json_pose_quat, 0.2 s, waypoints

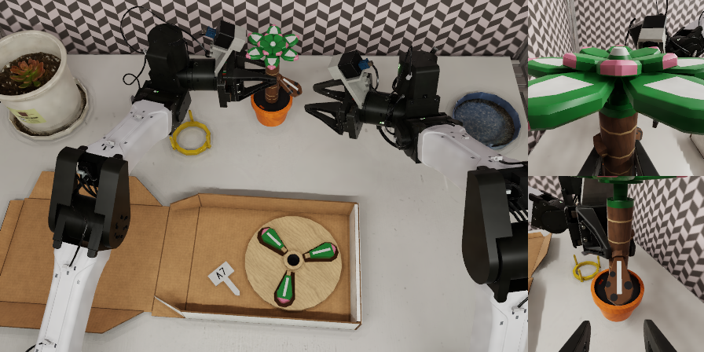R 525 -93 138, 36 90 -25, 93 -38 -2, 44. L 560 -9 160, -1 -100 1, -100 1 3, 25. Camera -1 -5 851, 46 1 -89, 1 -100 0
{"right": {"position": [0.525, -0.093, 0.138], "rotation": [0.347, -0.659, -0.436, -0.504], "gripper": 0.044}, "left": {"position": [0.560, -0.009, 0.160], "rotation": [0.514, 0.501, -0.492, 0.492], "gripper": 0.025}}

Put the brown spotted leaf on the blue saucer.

{"right": {"position": [0.526, -0.093, 0.136], "rotation": [0.347, -0.660, -0.436, -0.504], "gripper": 0.045}, "left": {"rotation": [0.515, 0.502, -0.491, 0.491], "gripper": 0.012}}
